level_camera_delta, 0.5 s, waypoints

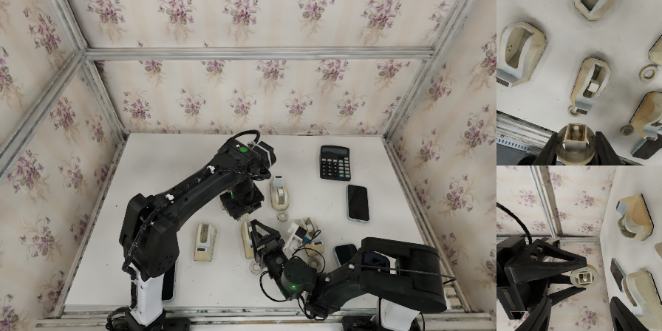R 25 707 358, -50 1 86, 0 100 -1, 57. L -11 704 405, -1 100 1, 87 0 49, 36. Camera 870, 1 77 64, 100 -1 0

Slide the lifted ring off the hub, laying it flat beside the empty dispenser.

R494505503500499499501 L502499494497496500495
